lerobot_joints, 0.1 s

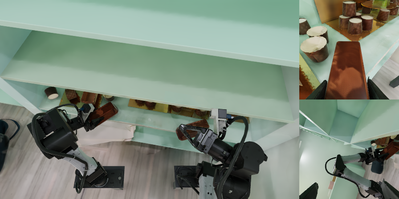R joints -19 17 49 -32 -75 71, 108 -95 379, 56 83 0, 28 -19 -94, 91. L joints 39 105 46 -36 70 96, 298 266 58, 56 -75 -36, -80 -60 0, 56. Camera -84 20 917, 48 -2 -88, 0 -100 2
{"right_j1.pos": -18.8, "right_j2.pos": 17.0, "right_j3.pos": 49.4, "right_j4.pos": -32.0, "right_j5.pos": -74.5, "right_j6.pos": 71.1, "right_grip.pos": 99, "left_j1.pos": 38.6, "left_j2.pos": 104.9, "left_j3.pos": 45.9, "left_j4.pos": -36.3, "left_j5.pos": 69.5, "left_j6.pos": 95.8, "left_grip.pos": 61}

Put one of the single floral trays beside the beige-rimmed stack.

{"right_j1.pos": -18.8, "right_j2.pos": 17.0, "right_j3.pos": 49.4, "right_j4.pos": -32.0, "right_j5.pos": -74.5, "right_j6.pos": 71.1, "right_grip.pos": 100, "left_j1.pos": 38.7, "left_j2.pos": 108.1, "left_j3.pos": 46.0, "left_j4.pos": -34.3, "left_j5.pos": 72.0, "left_j6.pos": 95.4, "left_grip.pos": 59}
